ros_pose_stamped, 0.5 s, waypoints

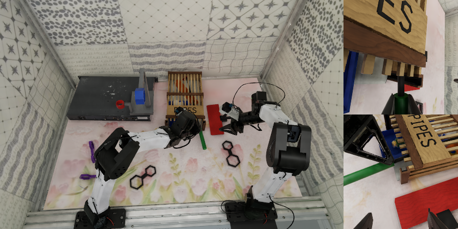R 360 -242 108, 24 72 -65, 94 -33 -1, 67. L 371 -129 70, 53 -59 -61, 7 -69 72, 17. Camera -138 5 928, 57 -1 -82, -5 -100 -2
right_pose: {position: {x: 0.3605, y: -0.2420, z: 0.1077}, orientation: {x: -0.740, y: -0.524, z: -0.340, w: 0.248}}
right_gripper: {position: 0.0671}
left_pose: {position: {x: 0.3705, y: -0.1294, z: 0.0705}, orientation: {x: 0.887, y: 0.141, z: 0.240, w: 0.370}}
left_gripper: {position: 0.0168}

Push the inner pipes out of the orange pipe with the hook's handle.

right_pose: {position: {x: 0.3595, y: -0.2415, z: 0.1079}, orientation: {x: -0.739, y: -0.527, z: -0.337, w: 0.249}}
right_gripper: {position: 0.0676}
left_pose: {position: {x: 0.3888, y: -0.1243, z: 0.0665}, orientation: {x: 0.881, y: 0.160, z: 0.247, w: 0.370}}
left_gripper: {position: 0.0000}
